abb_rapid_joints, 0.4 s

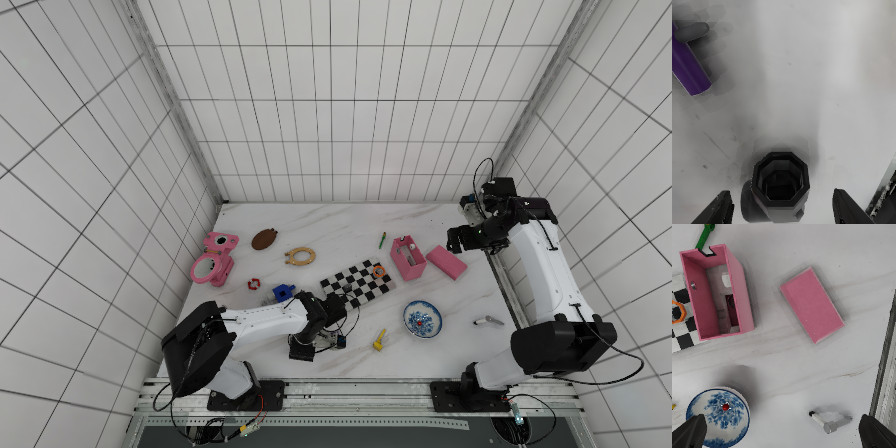R joints -2 89 99 -80 -3 -9, 330 -305 258, 34 4 -94, 13 -99 0, 93. L joints -55 84 46 -60 -7 37, 123 161 39, 1 18 -98, -100 6 0, 62. Camera -119 57 882, 64 1 -76, 0 -100 0
T_ROB_R: MoveAbsJ [-1.6,88.9,99.3,-80.2,-2.6,-8.5], vmax, fine, tool0;
T_ROB_R: g_MoveTo 93.4;
T_ROB_L: MoveAbsJ [-55.3,84.3,46.0,-60.1,-6.7,37.2], vmax, fine, tool0;
T_ROB_L: g_MoveTo 61.7;

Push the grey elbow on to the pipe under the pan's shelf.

T_ROB_L: MoveAbsJ [-54.7,85.2,44.1,-56.7,-6.4,38.0], vmax, fine, tool0;
T_ROB_L: g_MoveTo 61.4;
